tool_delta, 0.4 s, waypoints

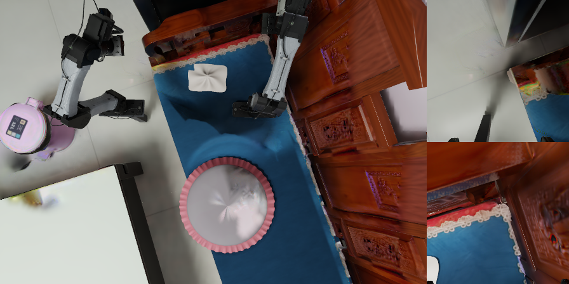R 229 1006 476, -2 89 46, 100 2 1, 85. L -363 1009 403, 3 89 45, 100 -1 -5, 55. Camera 1319, 0 100 4, 100 0 0

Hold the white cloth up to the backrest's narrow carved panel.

R470422520516491455499 L444591492454497538499
